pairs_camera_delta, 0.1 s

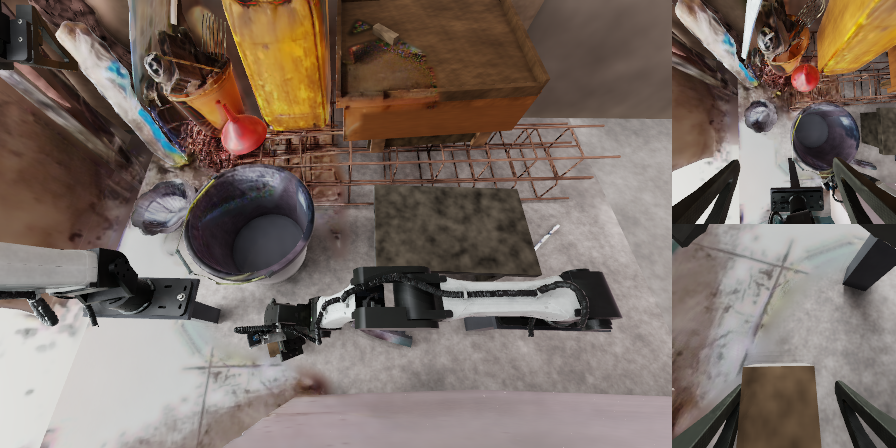R -172 321 760, -59 53 61, -36 -85 39, 93. L -431 -233 382, 3 -5 100, 100 3 -3, 94. Camera 872, -1 -43 -90

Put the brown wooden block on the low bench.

R: position x=+17 y=+15 z=+22 rotation rx=-0.2 ry=+3.4 rz=-1.0 grip=+1 | L: position x=+0 y=+0 z=+0
